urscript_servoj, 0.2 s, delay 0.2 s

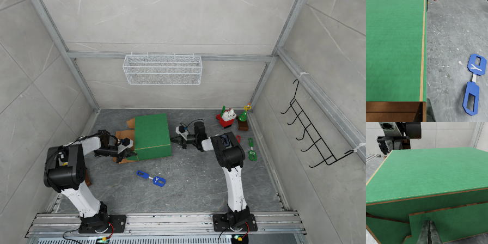R joints 19 129 69 37 -67 -21, 412 2 79, 4 99 -15, 100 -4 -1, 0. L joints 8 104 59 -45 61 89, 317 201 83, 12 -87 -49, -99 -15 2, 2. Camera -124 -42 876, 65 -2 -76, -1 -100 2
servoj([0.3310, 2.2553, 1.2105, 0.6387, -1.1701, -0.3685]) # right
rq_move(255) # right
servoj([0.1403, 1.8080, 1.0246, -0.7815, 1.0599, 1.5454]) # left
rq_move(248) # left

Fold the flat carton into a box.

servoj([0.4236, 2.2844, 1.2244, 0.7767, -1.1011, -0.2715]) # right
servoj([0.1253, 1.8226, 1.0343, -0.7849, 1.0212, 1.5481]) # left
rq_move(255) # left
